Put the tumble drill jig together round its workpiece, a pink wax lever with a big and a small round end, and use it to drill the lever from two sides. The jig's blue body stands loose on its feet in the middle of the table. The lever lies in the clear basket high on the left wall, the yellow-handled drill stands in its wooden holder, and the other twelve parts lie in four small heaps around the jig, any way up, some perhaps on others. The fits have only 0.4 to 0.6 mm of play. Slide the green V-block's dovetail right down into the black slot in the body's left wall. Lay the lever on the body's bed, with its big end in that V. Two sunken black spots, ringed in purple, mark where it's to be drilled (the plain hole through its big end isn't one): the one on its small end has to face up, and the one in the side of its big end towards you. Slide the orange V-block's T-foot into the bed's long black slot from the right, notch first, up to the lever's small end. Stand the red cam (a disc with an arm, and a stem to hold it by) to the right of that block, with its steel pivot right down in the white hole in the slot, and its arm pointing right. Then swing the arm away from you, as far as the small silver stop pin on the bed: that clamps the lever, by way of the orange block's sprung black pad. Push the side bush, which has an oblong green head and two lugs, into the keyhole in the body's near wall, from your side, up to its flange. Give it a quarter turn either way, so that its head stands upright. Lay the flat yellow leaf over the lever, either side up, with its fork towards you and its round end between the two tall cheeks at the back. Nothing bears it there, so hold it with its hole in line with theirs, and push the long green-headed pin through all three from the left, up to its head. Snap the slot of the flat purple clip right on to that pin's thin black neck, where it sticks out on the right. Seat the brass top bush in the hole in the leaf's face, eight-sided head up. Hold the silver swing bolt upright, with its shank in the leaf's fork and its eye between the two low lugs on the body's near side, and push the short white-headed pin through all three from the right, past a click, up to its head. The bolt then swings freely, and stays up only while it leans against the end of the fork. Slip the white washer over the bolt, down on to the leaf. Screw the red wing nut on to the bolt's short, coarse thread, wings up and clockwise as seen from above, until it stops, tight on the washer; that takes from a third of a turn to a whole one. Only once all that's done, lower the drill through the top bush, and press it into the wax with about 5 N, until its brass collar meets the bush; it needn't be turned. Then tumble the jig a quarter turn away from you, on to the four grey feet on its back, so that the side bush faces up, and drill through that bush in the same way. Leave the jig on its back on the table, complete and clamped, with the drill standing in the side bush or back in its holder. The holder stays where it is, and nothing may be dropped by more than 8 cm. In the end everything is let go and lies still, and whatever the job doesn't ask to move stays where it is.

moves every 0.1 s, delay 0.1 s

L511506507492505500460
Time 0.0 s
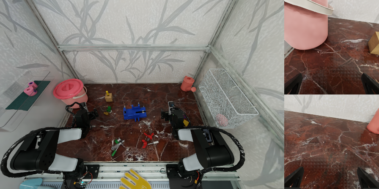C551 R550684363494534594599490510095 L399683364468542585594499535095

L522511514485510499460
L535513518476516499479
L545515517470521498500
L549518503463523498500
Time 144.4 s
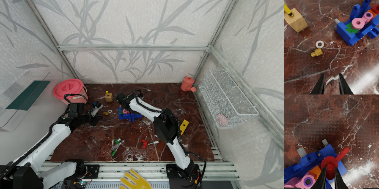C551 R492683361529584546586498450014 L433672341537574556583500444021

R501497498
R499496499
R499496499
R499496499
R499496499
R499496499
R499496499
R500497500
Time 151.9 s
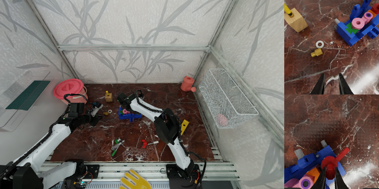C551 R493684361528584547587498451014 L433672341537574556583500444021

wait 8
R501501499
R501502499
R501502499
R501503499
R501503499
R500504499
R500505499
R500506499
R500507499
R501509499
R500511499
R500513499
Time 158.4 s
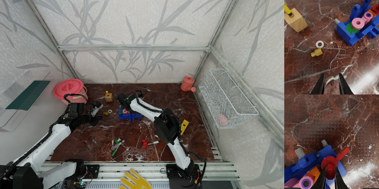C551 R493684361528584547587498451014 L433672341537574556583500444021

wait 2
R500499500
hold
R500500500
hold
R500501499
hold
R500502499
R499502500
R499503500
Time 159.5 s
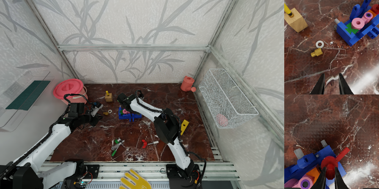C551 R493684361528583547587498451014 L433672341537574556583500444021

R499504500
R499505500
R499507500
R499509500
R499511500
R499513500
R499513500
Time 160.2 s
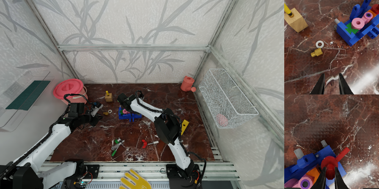C551 R493684361528583548587499451014 L433672341537574556583500444021

R499513500
R498513500
R500500500500500500490
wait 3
R498499499
R497498499
R497498499500499501490
R497498500
R497498500
R498498499
R498498499
R498498499
R498498499
R498498499
R498498499
R498498499
R498498499
R498499499
R498499500
R498499500
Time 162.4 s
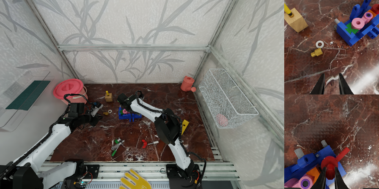C551 R493684361528583548587499451014 L433672341537574556583500444021

hold
hold
hold
hold
R498500500
R498501500
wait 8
R500503500
R500504500
R500506500499500499490
R500507500
R500509500
R500511501498501498490
R500513501498501498490
R501516501498501498490
R501518500498501497490
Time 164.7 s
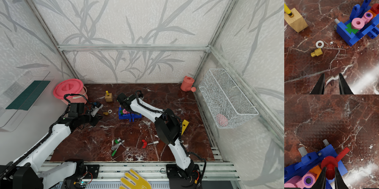C551 R492683361526583549587501451014 L433672341537574556583500444021

R502518501498501497490
R502518501498501497490
R502518501498501497490
R502517500498501497490
R502517501498501497490
R502517501498501497490
R502516500498501498490
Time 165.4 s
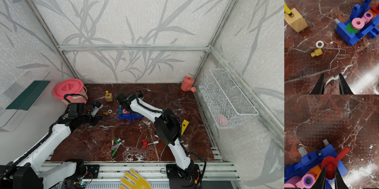C551 R492683361527583548587500452014 L433672341537574556583500444021

R500500500500500500490
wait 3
R500500500
R500499500
R503499501499501499490
R505500503499503499490
R505500502499503499490
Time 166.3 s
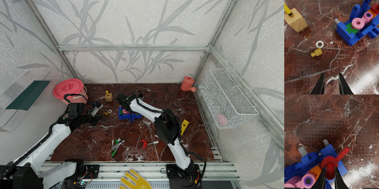C551 R492683361527583548587499451014 L433672341537574556583500444021

R505500502
R504501501
R504501501
R504501501
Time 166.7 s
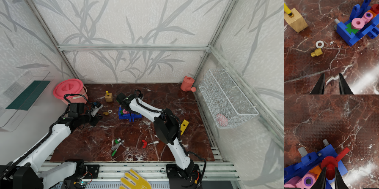C551 R492683361528583548587499451014 L433672341537574556583500444021

R504501501
R503501501
R503501500
R503501500
R503501500
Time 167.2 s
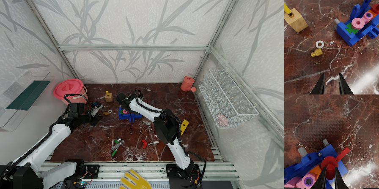C551 R492683361528583548587499450014 L433672341537574556583500444021

R503501500
R503501500
R502501500
R502501500
R502501500
R502501500
R502501501
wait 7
R502497500
R504493501499500499490
R503494501
R502494501
R495493499
R493495499502498501490
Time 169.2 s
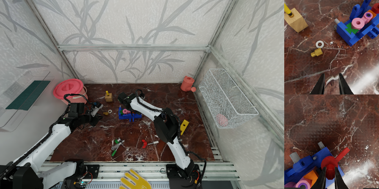C551 R495684361531584545586496448014 L433672341537574556583500444021

R492496499502498501490
R493497499502498501490
R493497499502498501490
R493497499502498501490
R493497498502498501490
R493497499502498501490
R493497499502498501490
R493497499
R494497499
R496497500
R496497500
R496497501
R497497501
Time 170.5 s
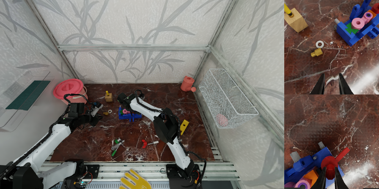C551 R495684361532583546586496449014 L433672341537574556583500444021

R497497501
R497497501
R497497501
R497496501
R497496500
R496496500
R496496500501499503490
R496496499501499503490
R495496499501498503490
R495496499501498503490
R494497499501498503490
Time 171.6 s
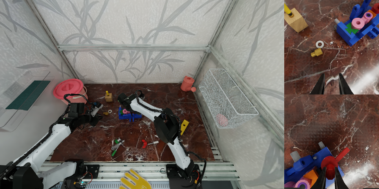C551 R495684361531583547586496450014 L433672341537574556583500444021

R494497498501499503490
R496497498
R498497498
R499498499
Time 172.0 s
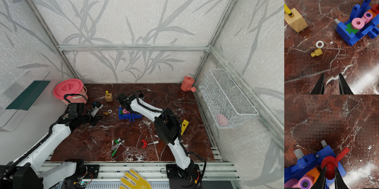C551 R493684361528583548587499451014 L433672341537574556583500444021

R500498499
R500498498
R500498499
R500498499
R501497499
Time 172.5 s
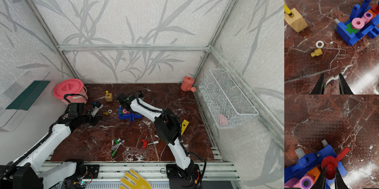C551 R493684361527584548587500451014 L433672341537574556583500444021

R502497499
R502497499
R502497499
R502498499
R502498499
R502498499
R502498499
R502498499
R502498499
R502499499
R502499499
R502500499
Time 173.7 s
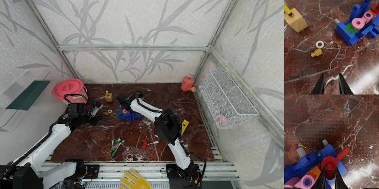C551 R493684361527583548587500451014 L433672341537574556583500444021

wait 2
R501499501
R502499501
R502499501
R502499502
R502499502
R503499502
R503499502
R504500502
R504500502
R504501502
R504502502
R504502502
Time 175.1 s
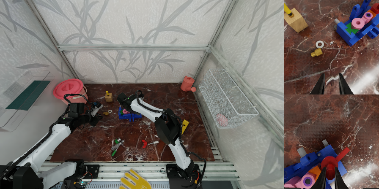C551 R493683361527583548587501451014 L433672341537574556583500444021

R504502501
R503502500
R502502500
R502502500
R502502500
R502502500
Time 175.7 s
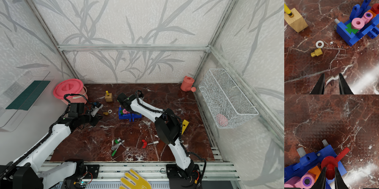C551 R493683361527583548587500451014 L433672341537574556583500444021

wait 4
R499500499
R498502499
R497503499
R497505499
R497506499
R497508500
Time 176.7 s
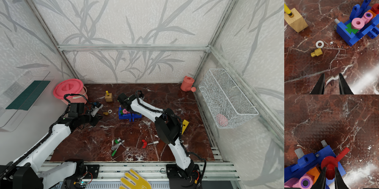C551 R493684361527583548587499451014 L433672341537574556583500444021

R497508500
R497509500
R497509500
R497509500
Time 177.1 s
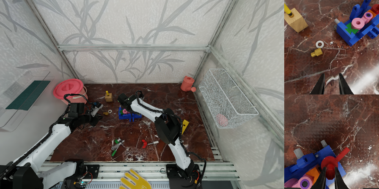C551 R493684361527583548587499451014 L433672341537574556583500444021

R497509500
R497509500
R497509500
R497509500
R497508500
R496507500
R496507500
R496507500
R496507500
R496506500
R496506500
R496506500
R496506500
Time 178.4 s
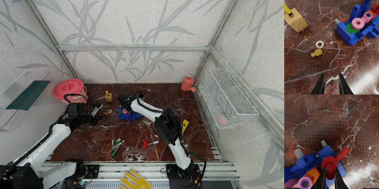C551 R494684361528583549587500451014 L433672341537574556583500444021

R496506500
R497505501
R497505501
R497505500
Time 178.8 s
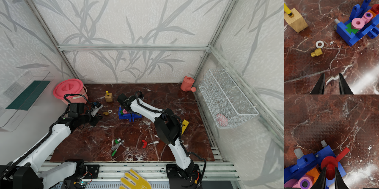C551 R493684361528582549587500451014 L433672341537574556583500444021

R497504500
R500500500500500500490
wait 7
R499500499
hold
hold
R498500499
R498499499
R498499499
R498499499
R497499499
R497499499
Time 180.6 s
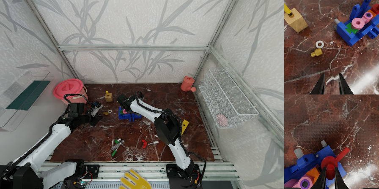C551 R493684361529582549587499450014 L433672341537574556583500444021

R497499499
R498498499
R499497499
R499496499
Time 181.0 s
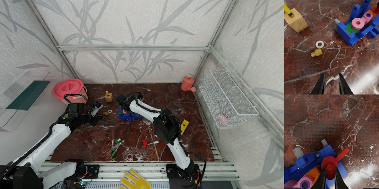C551 R493686361529582549587499450014 L433672341537574556583500444021

R498498500
R498499499
R498501499
R498502499
R498504499
R498505499
R498507499
R498506499
R498507499
R498508499
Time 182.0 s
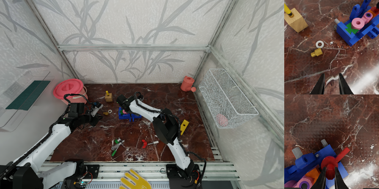C551 R493686361529582549587499450014 L433672341537574556583500444021

R498509499
R500500500500500500490
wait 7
R501512495495500500490
R503523489489499499490
R504523488489484498490
R506523488489468498490
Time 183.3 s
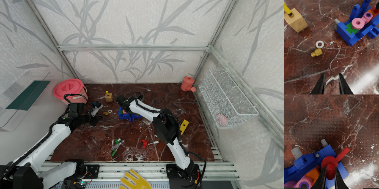C551 R493687361529582549587498451014 L433672341537574556583500444021

R507524487488456498490
R504525486487448497490
R505526484487444495490
R506526483488442493490
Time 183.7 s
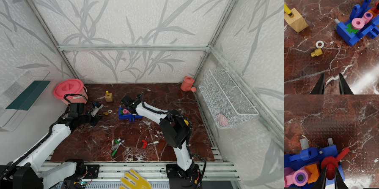C551 R492687361506583556600499491014 L433672341537574556583500444021

R506527483488441493490
R507527482488441492490
R508527481489441492490
R508527480489440492490
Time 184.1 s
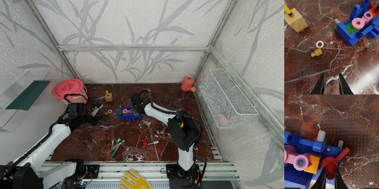C551 R492687361482585550594498535014 L433672341537574556583500444021

R509528480490448493490
R509527480491457493490
R509527481492464493490
R510526482492467493490
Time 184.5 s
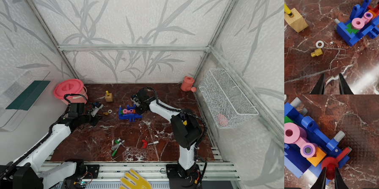C551 R492687360463585537569499572014 L433672341537574556583500444021

R511527482492476493490
R511527482492484493490
R506513491497492496490
R500500500502497500490
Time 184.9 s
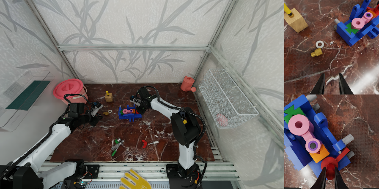C551 R492687360457585529554498584014 L433672341537574556583500444021

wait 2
R501502499
hold
R501502499
R501502499
R501502499
R501502499
R501502499501499500514 L513504489495502501534
R501502499501499500514 L527507478491505502534
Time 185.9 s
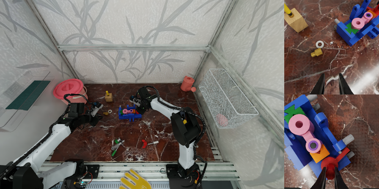C551 R492687360457585529553498585015 L433672341537575555583500444028

R501501499501499500512 L541511460485508504519
R500497501 L544513448481508507500
R505482499 L537512438480507511500
R511469495 L529511433481506515500
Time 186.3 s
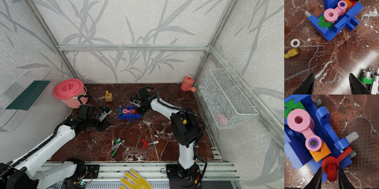C551 R493689359457586528551497586028 L448676328541582540574495433054

R526459490501504502500 L516508436484504517500
R538449485503508504500 L506507440487503518500
R558452480505515508500 L496505452490501517500
R572464474506521510500 L491503460493500516500
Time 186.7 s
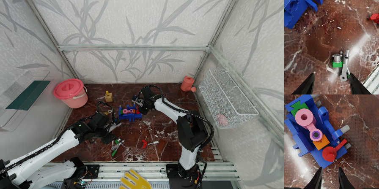C551 R500680357457584532554496584028 L457678307533592522564495424054

R570479471506523511500 L488501470496499514500
R560485474508523512500 L488499476498499512500
R542488481508520512500 L489498486499498509500
R532490486508517511500 L490497494500497506500
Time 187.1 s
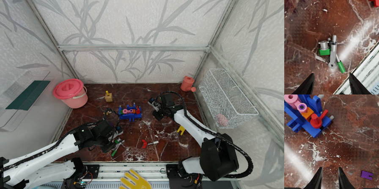C551 R524676345461580546572496569028 L456680296523596516561498421054

R522491491507513509500 L491497499500496505500
R518493493506511508500 L493497500501497504500
R511492498505508507500 L495497501501498503500
R504491501504505506500 L495497501501498502500
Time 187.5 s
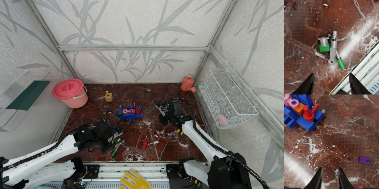C551 R531676340463575555580496560028 L455680295520597516563500422054

R500490504503503505500 L496497501
R499491504503503504500 L497498500
R500491503502503504500 L498499500
R501492502502503503500
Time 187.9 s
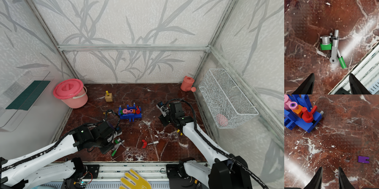C551 R531676340462573557581497558028 L454679295519597517564501423054

R501493501501502503500
R500495501
R500498500
hold
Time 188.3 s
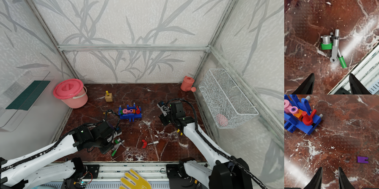C551 R532674341462572558582498557028 L454679295518597517564501423054

hold
L498509500493504500479
L496517500488507500479
L496518499487508500487
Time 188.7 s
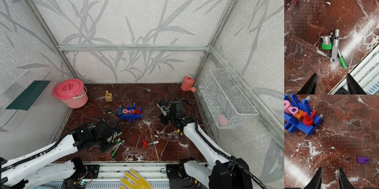C551 R531674341461572558583499556028 L453680296518597515564500423040

L498519496486510498500
L499517494486511496500
L498517494486510495500
L500515493489509496500
